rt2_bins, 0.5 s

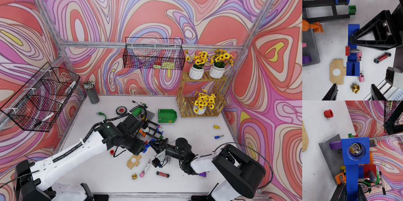R 256 -4 114, 42 89 -19, 29 7 95, 12. L 209 59 181, 22 -39 -90, -63 -76 18, 44. Camera -90 15 818, 70 -1 -72, 0 -100 2

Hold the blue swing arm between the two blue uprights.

0 128 128 128 128 129 128 255 128 128 128 128 128 128 141
